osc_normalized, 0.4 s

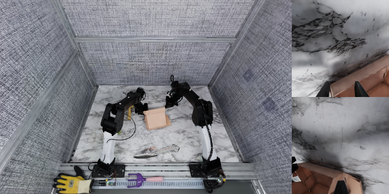R 442 -93 61, -10 48 -87, -3 -88 -48, 0. L 394 72 42, 0 -41 -91, 3 -91 41, 34. Camera -124 72 881, 64 0 -77, 0 -100 0

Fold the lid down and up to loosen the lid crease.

[0.000, 0.000, 0.000, 0.000, 0.000, 0.000, 1.00, -0.066, -0.023, 0.001, 0.250, -0.074, 0.010, 0.28]
